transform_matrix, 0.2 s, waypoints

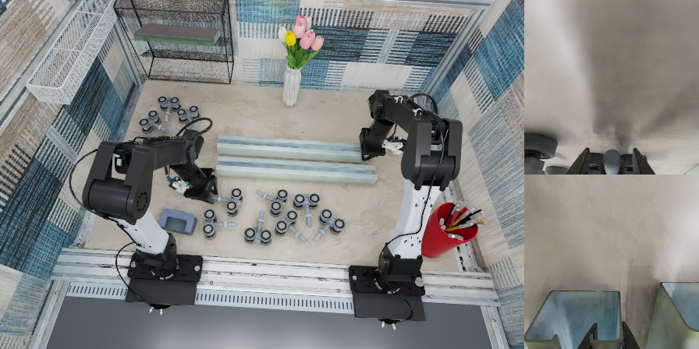R 405 -291 31, -1 1 -100, -100 1 1, 17. L 221 205 24, -9 -38 -92, 98 -20 -1, 31. Camera -191 41 877, 51 1 -86, 6 -100 2
right matrix: -0.009 -1.000 -0.008 0.405 -1.000 0.009 0.007 -0.291 -0.007 0.008 -1.000 0.031; gripper: 0.017
left matrix: 0.183 0.979 -0.088 0.221 0.902 -0.203 -0.380 0.205 -0.390 -0.010 -0.921 0.024; gripper: 0.031

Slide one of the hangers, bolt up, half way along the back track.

right matrix: -0.009 -1.000 -0.015 0.406 -1.000 0.008 0.004 -0.291 -0.004 0.015 -1.000 0.025; gripper: 0.006
left matrix: 0.191 0.979 -0.077 0.221 0.903 -0.206 -0.378 0.205 -0.386 0.003 -0.922 0.023; gripper: 0.000
